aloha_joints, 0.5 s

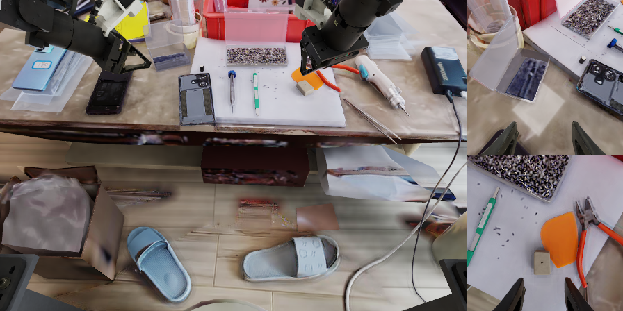R joints 34 113 86 -41 4 7, 387 -149 82, 35 17 -92, 44 -90 1, 41. L joints -14 109 63 -1 27 25, 439 213 67, 48 -58 -66, -76 -64 2, 57. Camera -86 4 417, 60 1 -80, 1 -100 0
[-0.245, 1.907, 1.096, -0.017, 0.472, 0.431, 0.62, 0.602, 1.969, 1.504, -0.708, 0.065, 0.131, 0.44]

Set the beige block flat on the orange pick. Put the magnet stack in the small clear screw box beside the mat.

[-0.525, 1.875, 1.182, -0.094, -0.059, -0.044, 0.42, 0.606, 1.952, 1.500, -0.748, 0.064, 0.146, 0.45]
